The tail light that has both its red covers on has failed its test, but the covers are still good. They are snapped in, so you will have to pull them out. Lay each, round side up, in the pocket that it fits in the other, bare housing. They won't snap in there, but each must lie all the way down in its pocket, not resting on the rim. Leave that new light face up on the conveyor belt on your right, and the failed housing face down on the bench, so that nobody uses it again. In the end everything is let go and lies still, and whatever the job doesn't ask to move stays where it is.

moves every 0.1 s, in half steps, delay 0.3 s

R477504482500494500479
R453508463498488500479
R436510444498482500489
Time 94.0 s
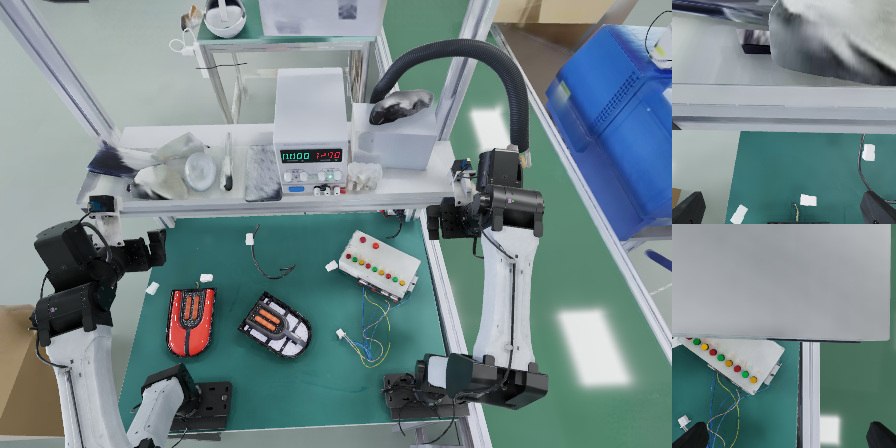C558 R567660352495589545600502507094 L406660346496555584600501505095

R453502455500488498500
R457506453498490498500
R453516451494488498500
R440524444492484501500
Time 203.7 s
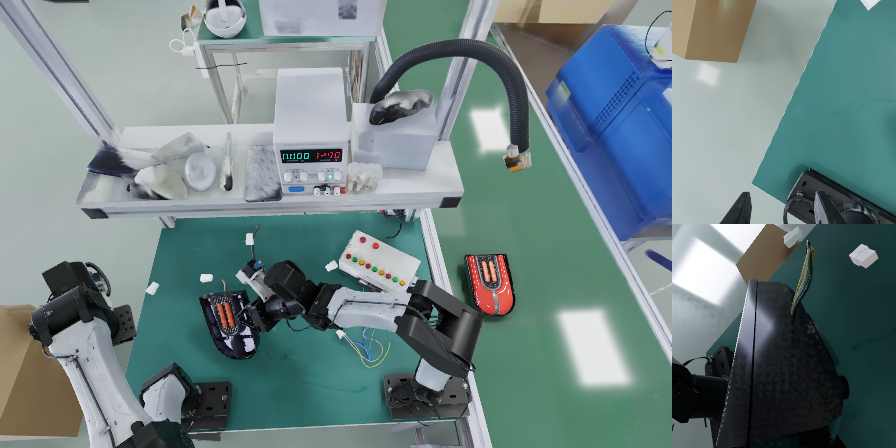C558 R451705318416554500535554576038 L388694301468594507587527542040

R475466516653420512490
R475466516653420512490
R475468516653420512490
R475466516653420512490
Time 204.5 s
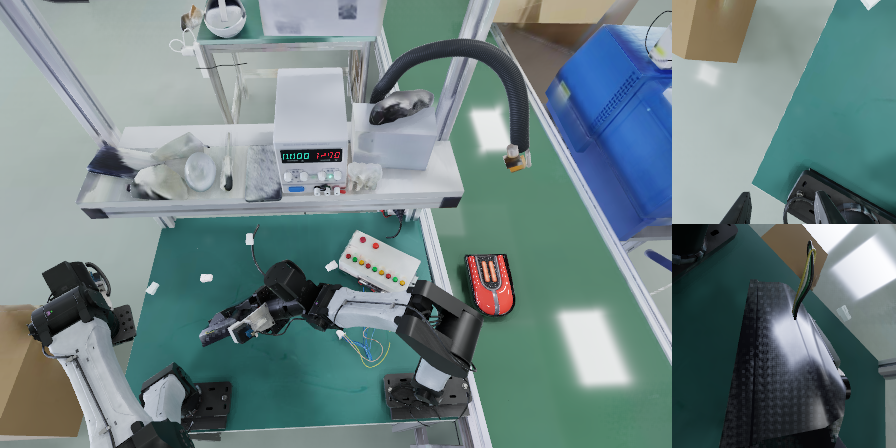C558 R450704317416555502459435564038 L388694301468594507587527542040

R477540514541480513490
R479524513523490515490
R475504516517494519490
R469488518516496523490
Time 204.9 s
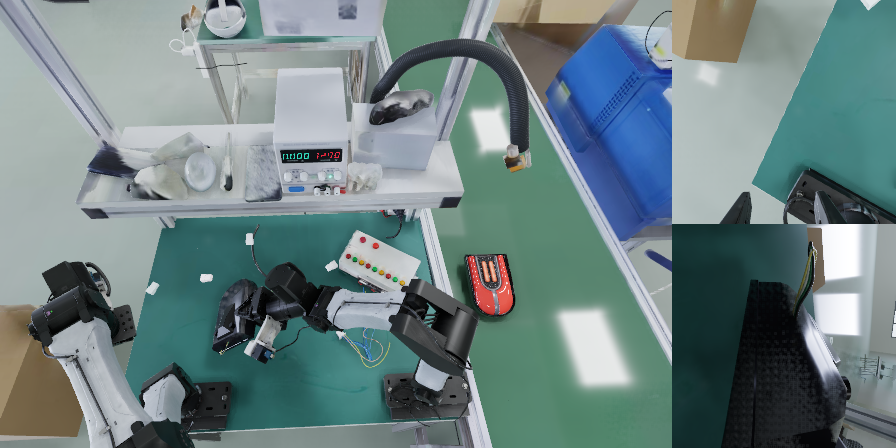C558 R450709317416554502446417513038 L388694301468594507587527542040

R469492518512498523490
R475498516509498519490
R477498514507500518490
R481496513507500514490
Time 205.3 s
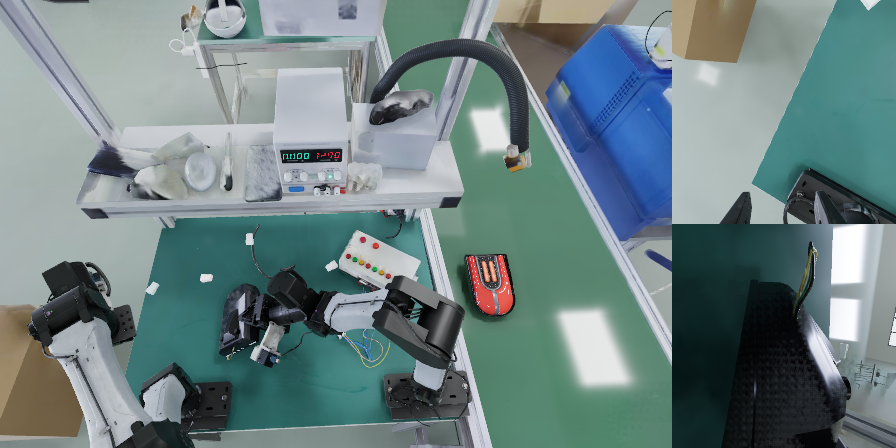C558 R450716317416555502446416508038 L388694301468594507587527542040

R483500511505500512490
R485506511505500510490
R485512511505500510490
R487514509503500510490
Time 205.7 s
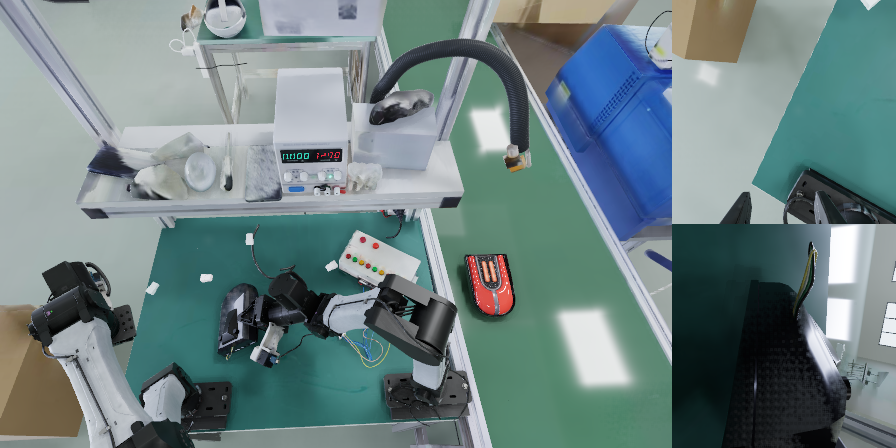C558 R449717317414552503448415506038 L388694301468594507587527542040

R489512509503500508490
R491512509
R491510509
R492510507
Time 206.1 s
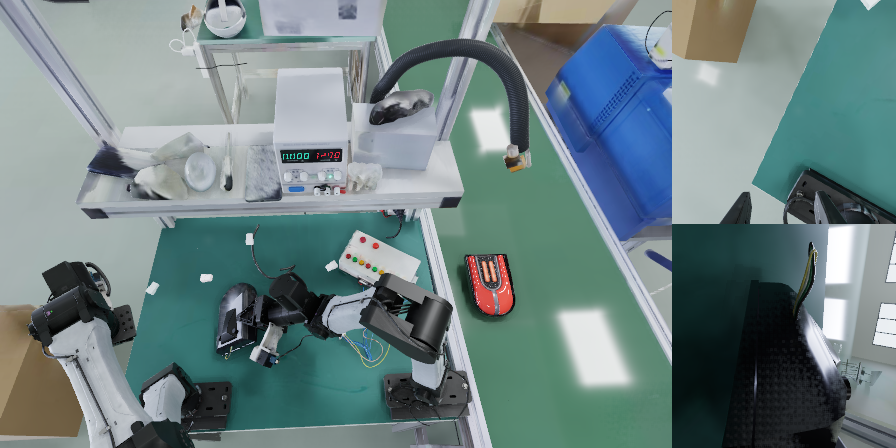C558 R449718318413549503451413504038 L388694301468594507587527542040

R492510507
R492510507
R492510507
R492510507
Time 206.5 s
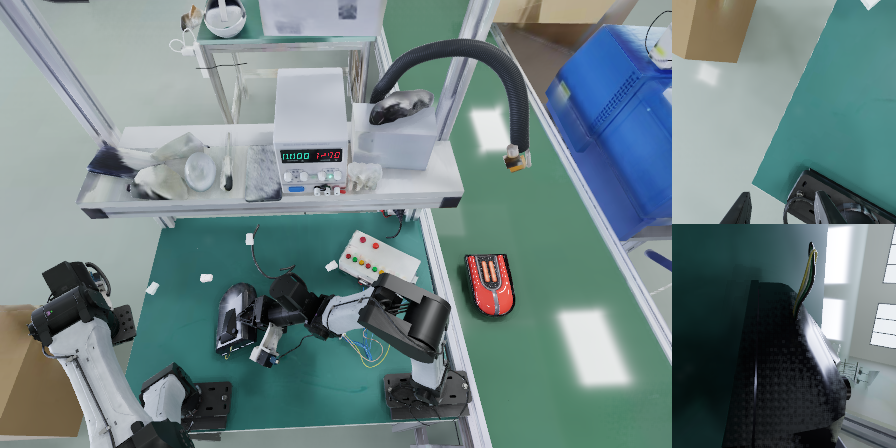C558 R448718318413549503451413503038 L388694301468594507587527542040

R494508506
R496506506
R498506504
R498506504
R498506504
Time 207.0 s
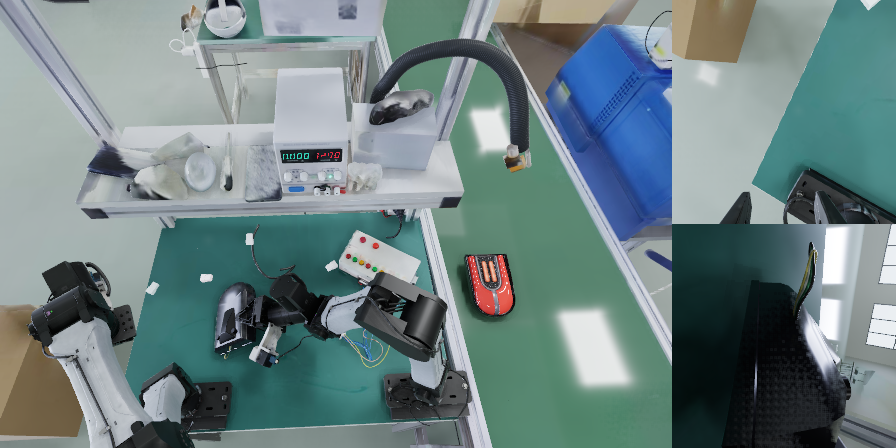C558 R448718318412547503453412502038 L388694301468594507587527542040

R498506504
R498506504
R498506504
R500506502
R500506502
R500506502
